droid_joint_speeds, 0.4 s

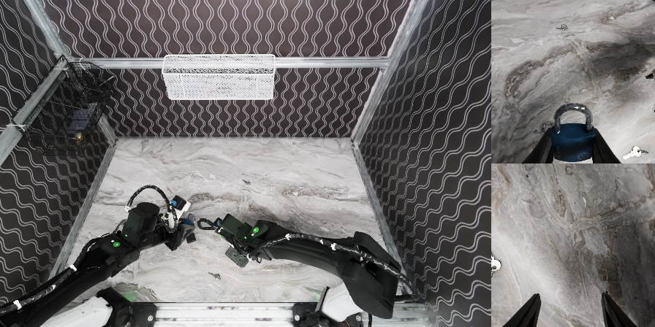R joints 60 85 54 -40 11 4, 189 -49 81, 32 17 -93, 78 -61 16, 60. L joints -31 55 29 -14 11 2, 239 122 133, 54 -55 -63, -65 -76 10, 37. Camera -121 -66 892, 63 0 -78, 0 -100 0

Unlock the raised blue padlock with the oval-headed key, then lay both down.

[0.30, 0.77, 0.82, -0.52, -0.32, -0.15, 0.45, 1.16, 0.25, -0.34, 1.34, 1.34, -0.12, 1.00]
